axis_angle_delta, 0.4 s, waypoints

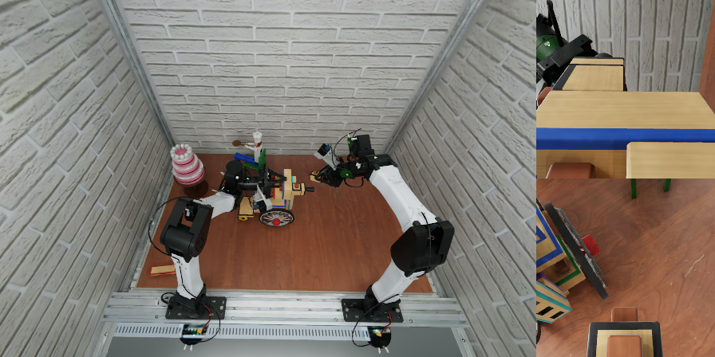R 415 -134 239, 36 61 -70, 83 -55 -5, 31. L 372 9 235, -1 -100 2, 0 -2 -100, 63. Camera -115 67 889, 62 0 -79, 1 -100 1

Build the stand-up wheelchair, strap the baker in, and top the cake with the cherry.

right position: -0.7 2.1 2.1; rotation: 0.31 -0.14 0.94 26.2; gripper: 0.0
left position: 0.0 0.0 0.0; rotation: -0.23 -0.96 0.13 0.1; gripper: 2.2
